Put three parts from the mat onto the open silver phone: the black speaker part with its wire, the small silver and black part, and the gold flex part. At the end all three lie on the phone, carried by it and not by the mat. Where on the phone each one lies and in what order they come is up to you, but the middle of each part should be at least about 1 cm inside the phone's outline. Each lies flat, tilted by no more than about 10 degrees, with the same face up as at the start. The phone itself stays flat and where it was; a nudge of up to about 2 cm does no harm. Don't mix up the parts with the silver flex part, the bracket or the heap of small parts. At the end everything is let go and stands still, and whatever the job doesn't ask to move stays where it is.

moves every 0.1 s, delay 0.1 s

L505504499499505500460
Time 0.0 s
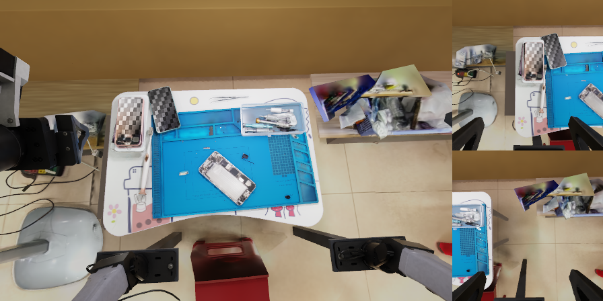C577 R612591287498588548600501502092 L437593280499589546600499503092

L510508499497509501460
L525523498494523503460
L539535496491535505467
L547548495490544507478
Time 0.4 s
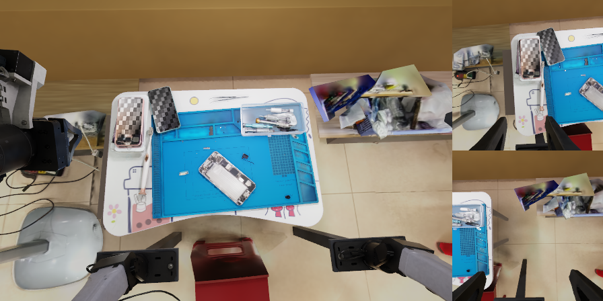C577 R612591287498588548600501502092 L442600279504592539599501487027

L550549495492548508494
L550554496495550510500
L549557497497551510500
L547566499498551512500
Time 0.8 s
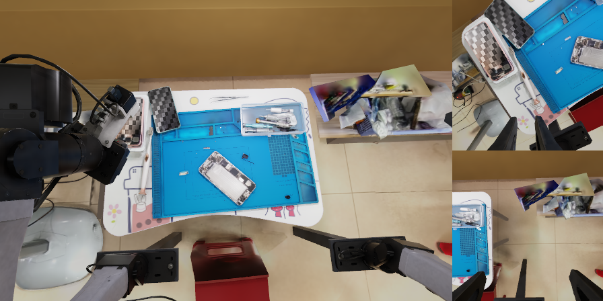C577 R612591287498588548600501502092 L460620275513597521580503440021

L544573501499550513500
L538577503500546513500
L533578505500542513500
L524563506501532510500
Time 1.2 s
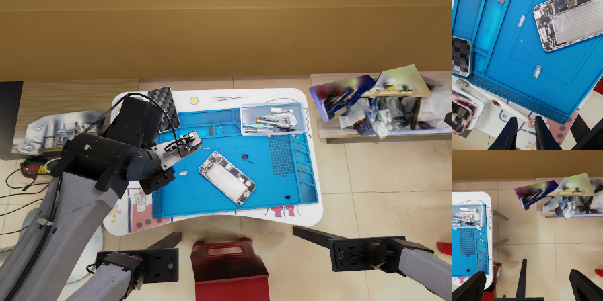C577 R612591287498588548600501502092 L473645270509599508541504409021

L518550508502525508500
L509530507502516505500
L503519504500510504500
L499511501499506503500
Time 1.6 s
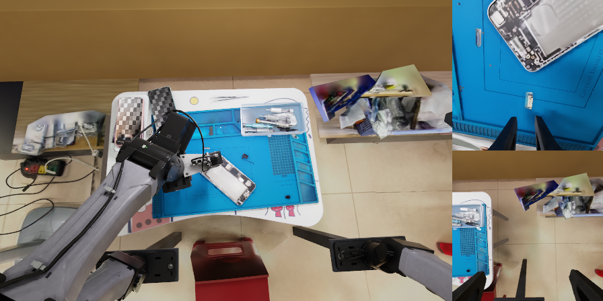C577 R612591287498588548600501502092 L478658272506600508523506403021

L498510497497504503500
L497508495497503503500
L497507493497503503500
L497506493497502503500
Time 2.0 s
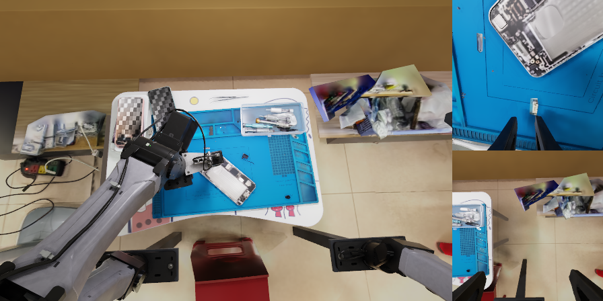C577 R612591287498588548600501502092 L479659273506599509521507403021

L497506492496502503500
L496505492496502503500
L496505492496502503500
L497504493497502502500
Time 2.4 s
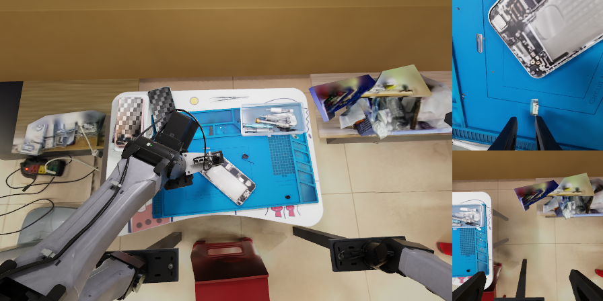C577 R612591287498588548600501502092 L478659273505600508521507402021

L497503494497502502500
L498503494498501502500
L498501496
L498500496
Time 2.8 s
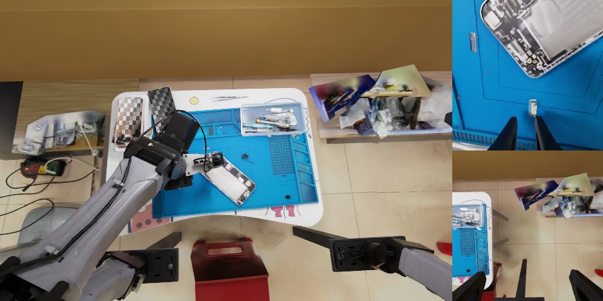C577 R612591287498588548600501502092 L478660272504600507519506402021

L498500497
L498500498
hold
hold
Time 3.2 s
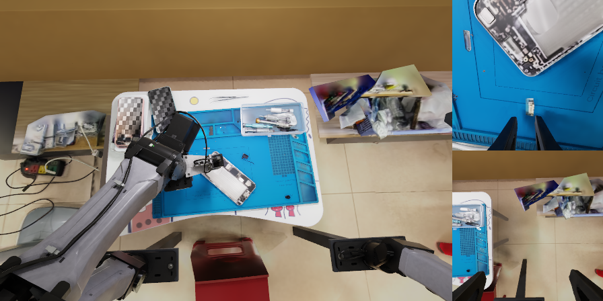C577 R612591287498588548600501502092 L478660272503600506519506402021

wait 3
L502504501498500500500
L503508501496500501500
L502512500495500502500
L502512500495500502500
L502507501497500501500
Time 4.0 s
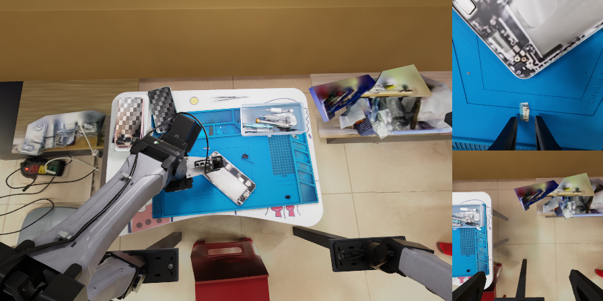C577 R612591287498588548600501502092 L477664270500600500519500402021

L503506502497500501500
L503504503
L503504503
L503504503
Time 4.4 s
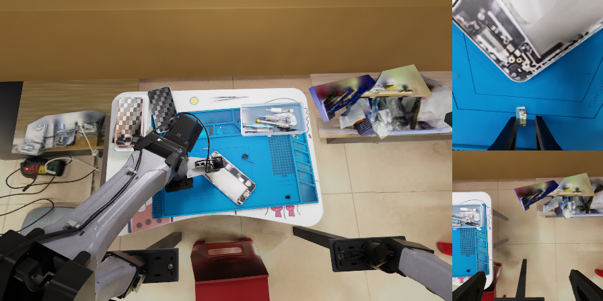C577 R612591287498588548600501502092 L477665269499600498519498402021

L503504503
L503504503
L503504503
L503504503
L503504503
L503504503
L503504503
L503502504
L503500504501500500500
L503501504501500499485
L503501504501500499485
L504501504501500499495
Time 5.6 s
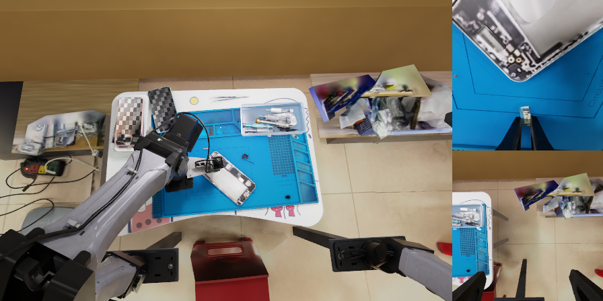C577 R612591287498588548600501502092 L477665269499600498519498402009

L503501505
L503501505
L503501505
L504494507504500498500
L505487510506500497500
L508479512510500496500
L511471515513500494500
L527468516512500494500
L541469515510499494500
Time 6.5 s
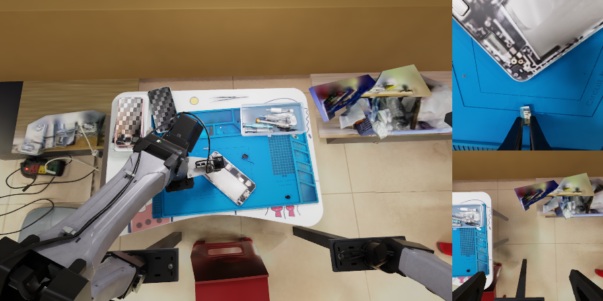C577 R612591287498588548600501502092 L479662271501600503517503402009

L550481512504499496500
L549494505497497500500
L534506499493495503500
L523508496493494504500
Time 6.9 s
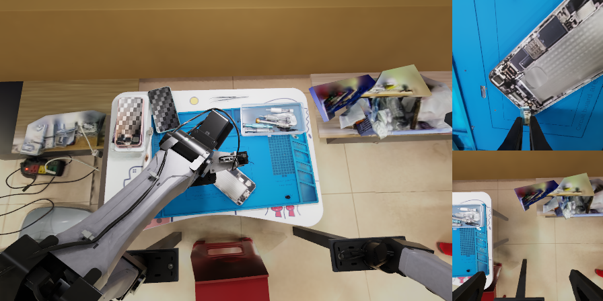C577 R612591287498588548600501502092 L496660274503600505514504401009

L509504496495494503500
L503501498497495502500
L500499499498496501500
L500498499498497501500
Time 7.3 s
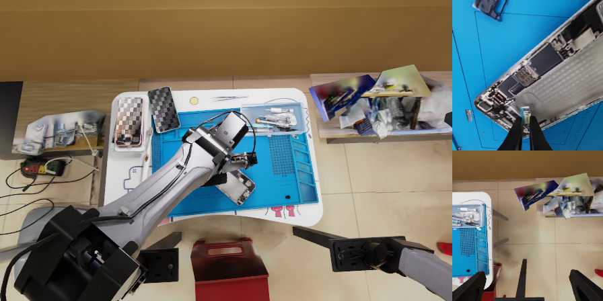C577 R612591287498588548600501502092 L498663273500600500517500401009

L500497499
L500497499
L500498499
L500497499
L500497499
L500498499
L500497499
L500498499
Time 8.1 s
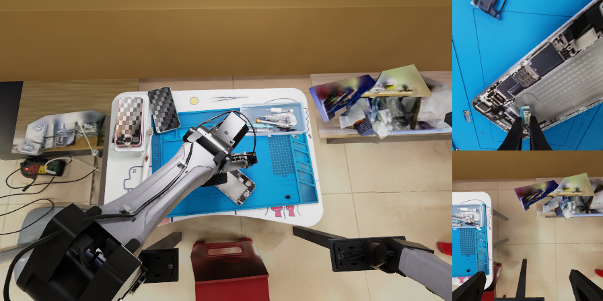C577 R612591287498588548600501502092 L498663273500600500518500402009

L500498499
L500498499
L501498500
L501498501
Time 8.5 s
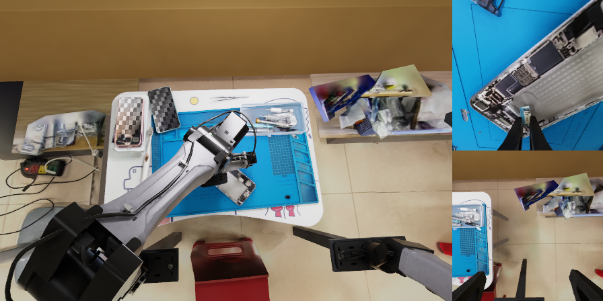C577 R612591287498588548600501502092 L497663272499600499519499402009

L502498501
hold
hold
hold
R494504497499500500460 L501499500500501500508
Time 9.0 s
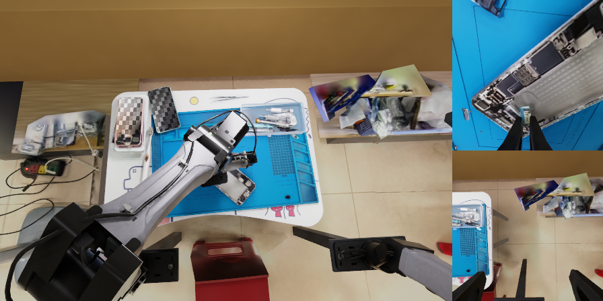C577 R612591287498588548600501502092 L498663273499600499519499402009

R487507494498499501460 L501499500500501500508
R469519485495498502460 L502492502502501498505
R454527478493498502471 L503486503504500497500
R444535472492499502481 L504476505507500494500
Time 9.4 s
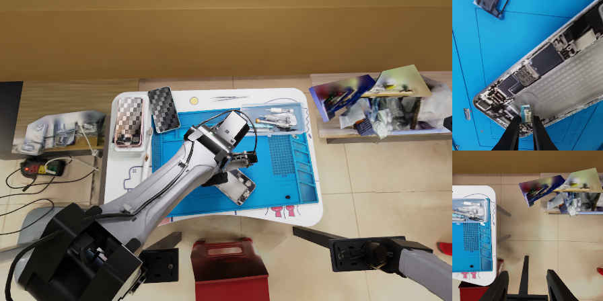C577 R602597283494591542600503508029 L498663273499600499519499402016

R445539472492501502495 L505466507510500492500
R447545474492504502500 L500459506509498492500
R447549477492505503500 L492459504506496494500
R445553479493506503500 L476446503503489495500
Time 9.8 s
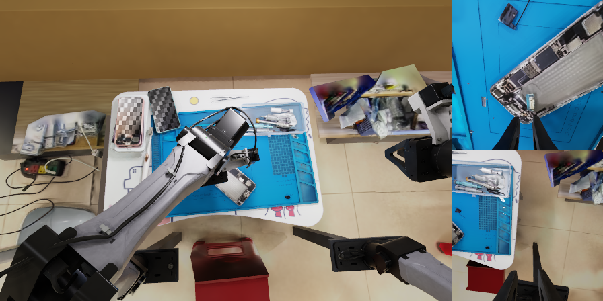C577 R582612272490596528599505516024 L499654274505600506519505402016

R444556480494506504500 L461432502501483494500
R442563481493506503500 L450422501501478493500
R441570483491506502500 L446421496500477492500
R444573485491506501500 L445432490498478493500
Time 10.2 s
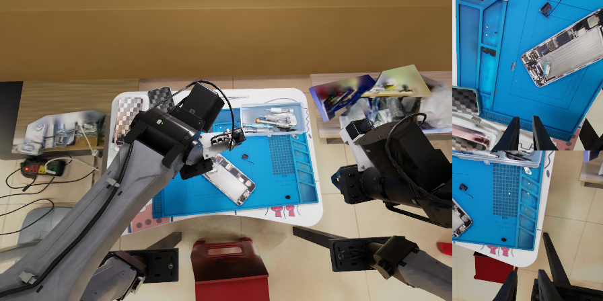C577 R563633262490598516598507518024 L486631279509599513539508408016

R448571486492506501500 L445443487496478493500
R459557489494505501500 L447454486496478493500
R468546491495505502500 L449460487498479493500
R480530494496504501500 L452468488500480492500
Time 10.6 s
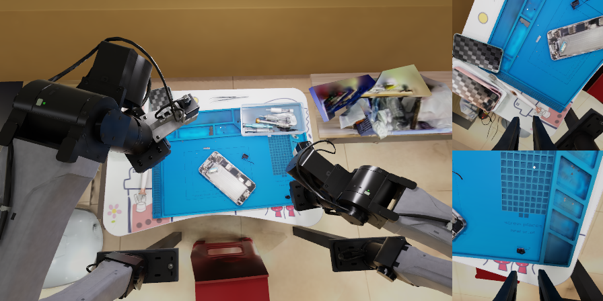C577 R551654258494599509599505516024 L467616280511599513563503422016

R490520495496503500500 L455473490501481492500
R496513495496502499500 L467481492502487493500
R500511493496501498500 L479486494503492495500
R502509492496501498500 L493491495503498496500
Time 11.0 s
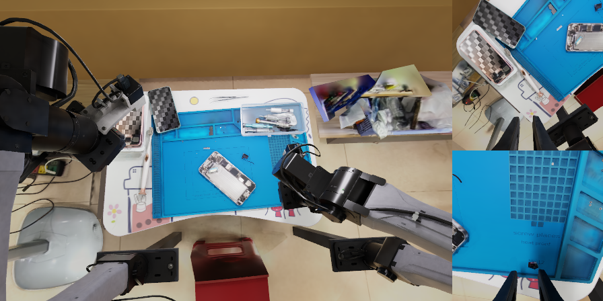C577 R548657259493599508599506514024 L454610279513598514578499437016

R503508492496501498500 L499492497504501497500
R503507492496500498500 L501492499505502498500
R503507492496500498500 L501492499505502498500
R504508491495500498500 L500492499505502498500
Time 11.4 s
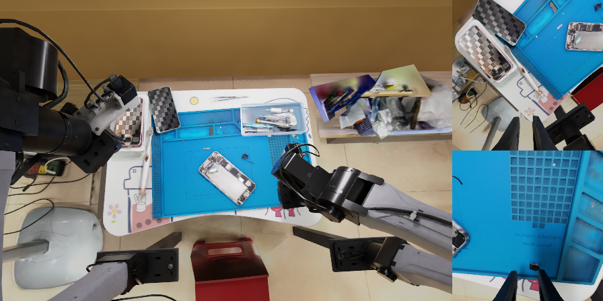C577 R547658259493599509599506513024 L453610278514598513578498437016

R504508491495500498500 L500492499505502498500
R504507492496500498500 L500493500504501499500
R503504495497500498500 L501495500503501499500
R501501497 L501498502
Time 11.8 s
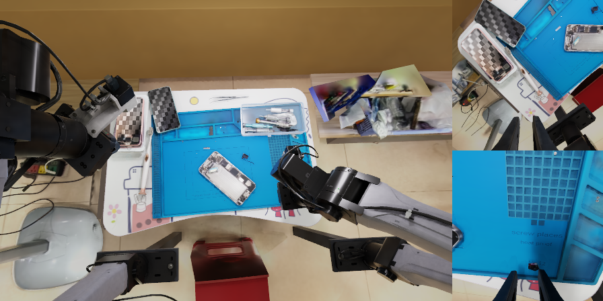C577 R548659257494600505599506513024 L453608277515597516577498436016

hold
L499500502
L499500502
L499500502
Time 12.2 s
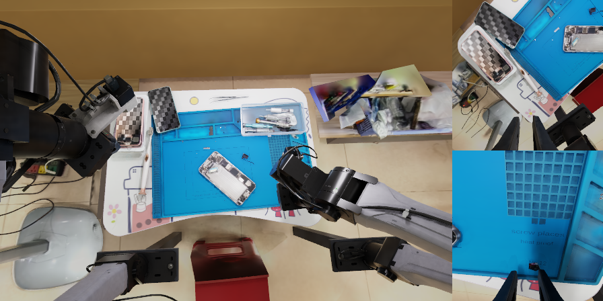C577 R548660257494600505599506513024 L454608277516597516577498436016

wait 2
R503503498499504498500
R506508495498508497500
R507512494497507495500
R509514494496505494500
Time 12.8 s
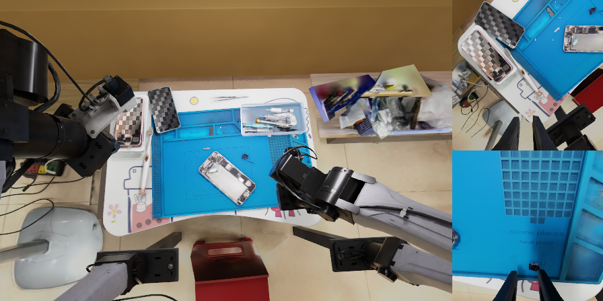C577 R548661256495600504600504508024 L454608277516597516577498436016

R509515495496503494500
R509513495497502495500
R508509496498501496500
R507507497498501497500
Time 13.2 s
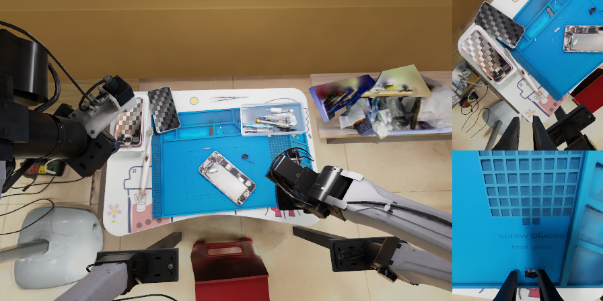C577 R549664255500600501600500506024 L454608277516597516577498436016

R507506497498500497500
R506505497
R506504497
R506504498
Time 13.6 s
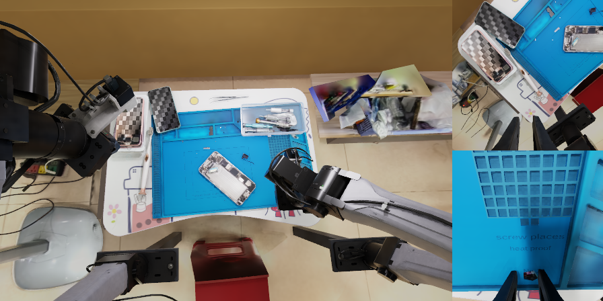C577 R549665255500600500600500506024 L454608277516597517577498436016

R506504498
R506504497
R506504497
R506504497
R506504497
R505502497500500499500
R504500498
R504500498500500499483
R504500498500500499483
R501500498500500501492
R501500499500500501494
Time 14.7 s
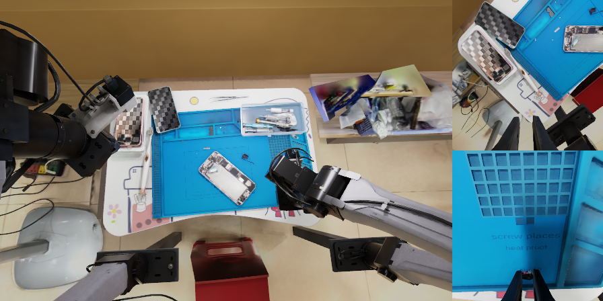C577 R550665255502600500600498506013 L453608277516597517577498436016

R501500499500500501494
R501500499500500501494
R498494500502500503490
R496487502504500506490
R492479504506499509490
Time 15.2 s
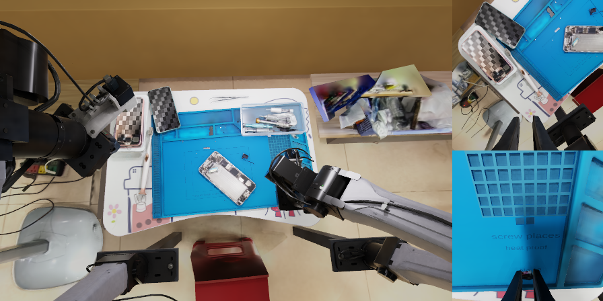C577 R550665255502600500600498506013 L453608277516597517577498436016

R488471507508499512490
R468466512508491512490
R453466515507484510490
R434473518505475506490
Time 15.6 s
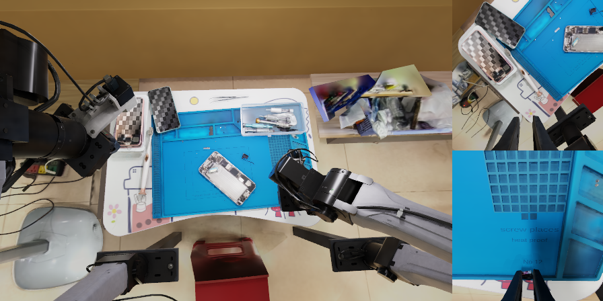C577 R546659256495600504599504511013 L453608277516597517577498436016

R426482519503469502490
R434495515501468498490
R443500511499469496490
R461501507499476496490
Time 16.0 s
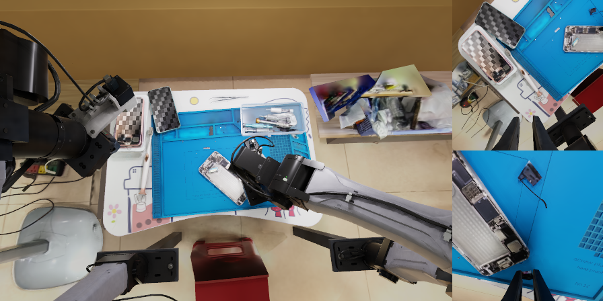C577 R524659262496600503592503539001 L453608277516597517577498436016

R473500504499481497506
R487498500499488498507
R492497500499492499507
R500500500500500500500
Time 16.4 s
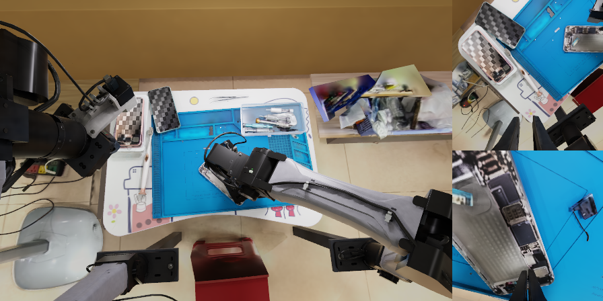C577 R519663263501600500586499551004 L453608277516597517577498436016

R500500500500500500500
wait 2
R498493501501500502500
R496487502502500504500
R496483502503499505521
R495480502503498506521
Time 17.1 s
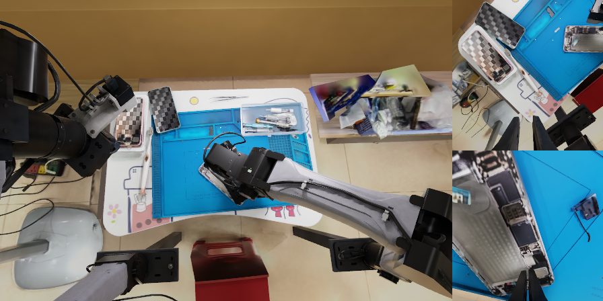C577 R519663263501600500586499551014 L453608277516597517577498436016

R495479501504488506511
R494479500504479506500
R492478499505464506500
R490478497506453506500
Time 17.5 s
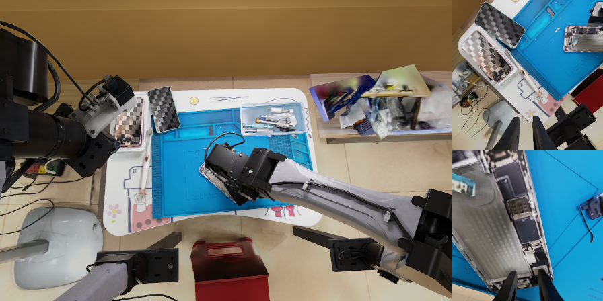C577 R520663262501600499578499562024 L453608277516597517577498436016

R489477495506446506500
R489477495506442506500
R489477497506440507500
R490477497506439507500
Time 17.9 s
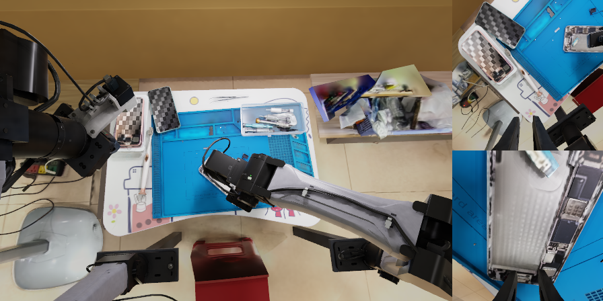C577 R519663259501600499537500593024 L453608277516597517577498436016

R489477497506439507500
R487477497507438507500
R487477497506441507500
R487477498506444507500
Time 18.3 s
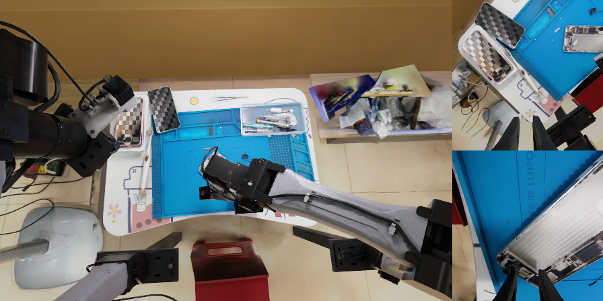C577 R519662256501600500481501598024 L453608277516597517577498436016

R489480499505452507500
R490482500504459506500
R490484500504471506500
R491485500504479505500
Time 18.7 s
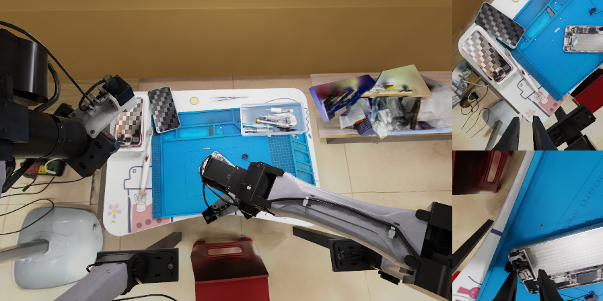C577 R518662255501600500444501583024 L453608277516597517577498436016

R491486501503487505500
R492487502503492505500
R492487502503495505500
R492487502503497505500
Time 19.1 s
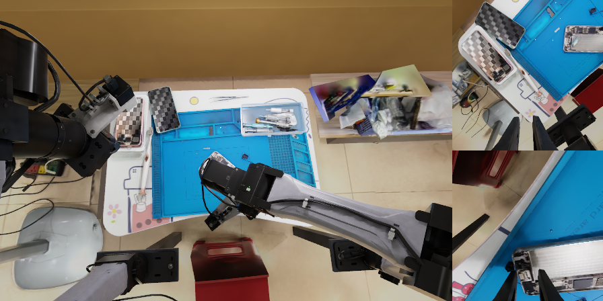C577 R518662254501600500437501578024 L453608277516597517577498436016

R492487503503497505500
R492487503503497505500
R492487503503498505500
R492487503503498505500
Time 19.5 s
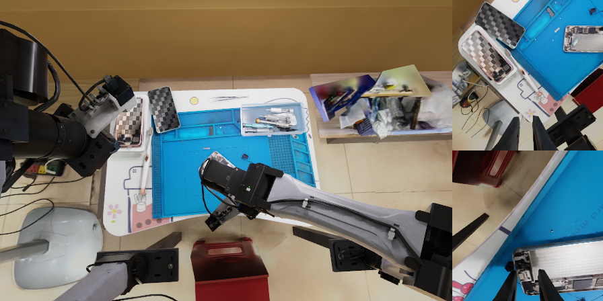C577 R518662254501600500436501577024 L453608277516597517577498436016

R492487503503499505500
R493489503503499505500
R494492503502500503500
R496497503
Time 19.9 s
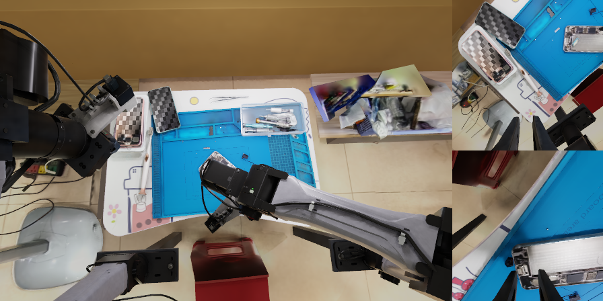C577 R517659255497600501435497576025 L453608277516597517577498436016

R498500502
R498500502
R497500501
R497500501
R498500501
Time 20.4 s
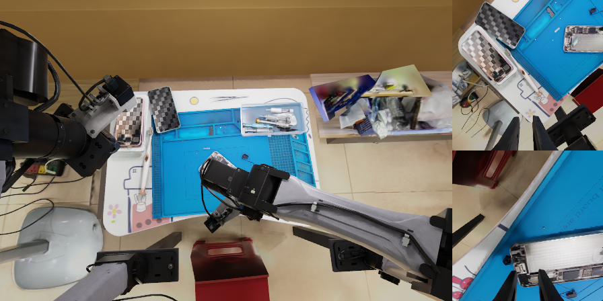C577 R517658255497600502435496576025 L453608277516597517577498436016

hold
R500503500
R501503500
R501503500
R501503500
R501503500
R501503500
R501503500
R501503500
R501503500
R501502500500501500510
R501501500500502500510
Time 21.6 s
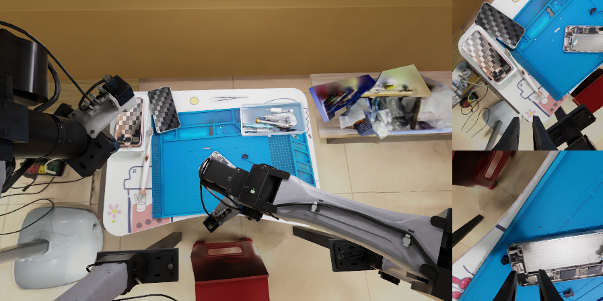C577 R516658255497600502435496576029 L453608277516597517577498436016

R502499499499513501505
R503499498499523502500
R506499497498538503500
R508498496497549503500
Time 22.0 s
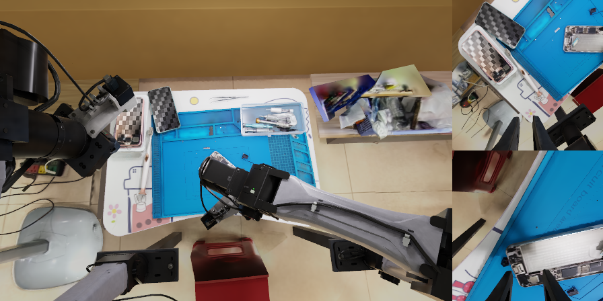C577 R516659255496600503449496586034 L453608277516597517577498436016

R511497495497557504500
R509492495497562505500
R508489495498564506500
R507487496498564506500
